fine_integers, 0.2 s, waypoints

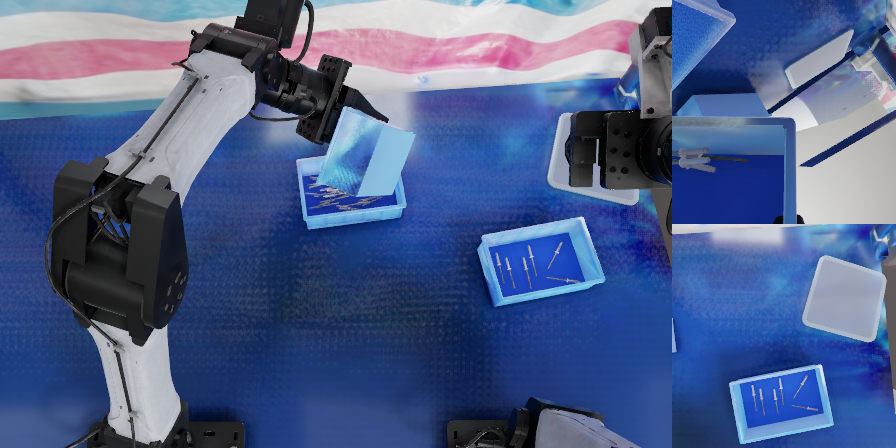R 277 -272 312, 47 -1 -88, 1 -100 1, 95. L 395 -44 167, -4 -84 -54, 79 -36 50, 3. Camera 1 1 851, 35 1 -94, 0 -100 -1
27653,-27202,31226,30356,126,7653,9460,39464,-4443,16653,19877,9478,-5625,301

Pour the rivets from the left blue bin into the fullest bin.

27650,-27202,31228,30356,126,7652,9460,39460,-3628,15682,17813,10135,-8040,0
